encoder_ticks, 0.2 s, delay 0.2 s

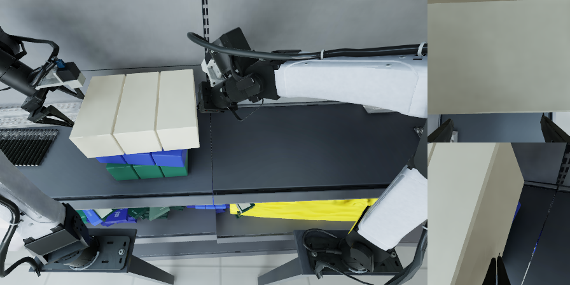R joints 44 101 77 -23 -7 30, 333 43 172, 40 57 -72, 39 -81 -43, 0. L joints 25 104 95 -91 29 114, 305 366 190, 7 -49 -87, -100 -9 -3, 92. Camera -83 2 571, 59 1 -80, 1 -100 -1
2549,3196,2923,1789,1969,2388,0,2338,3232,3129,1015,2374,3341,92

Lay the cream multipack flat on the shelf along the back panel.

2556,3200,2928,1790,1978,2393,0,2331,3229,3118,1022,2375,3331,92
